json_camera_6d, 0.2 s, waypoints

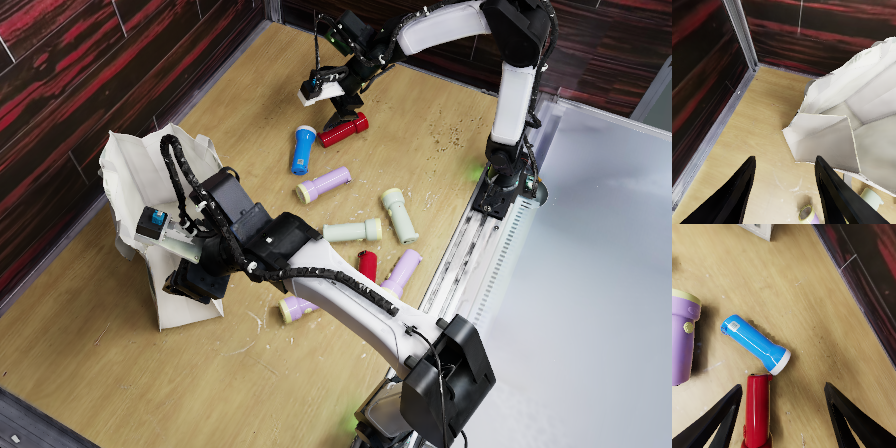R -37 -249 1200, -62 49 61, -50 -85 18, 83. L -234 67 808, -76 24 60, 16 -83 54, 59. Camera 969, 0 -54 -84
{"right": {"position": [-0.037, -0.249, 1.200], "rotation": [-0.606, 0.187, -0.773, -0.495, -0.849, 0.183], "gripper": 0.083}, "left": {"position": [-0.234, 0.067, 0.808], "rotation": [-0.629, -0.507, -0.590, 0.162, -0.827, 0.538], "gripper": 0.059}}

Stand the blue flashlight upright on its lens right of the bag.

{"right": {"position": [-0.037, -0.230, 1.198], "rotation": [-0.570, 0.395, -0.720, -0.686, -0.711, 0.153], "gripper": 0.073}, "left": {"position": [-0.231, 0.047, 0.802], "rotation": [-0.631, -0.501, -0.592, 0.135, -0.823, 0.552], "gripper": 0.034}}
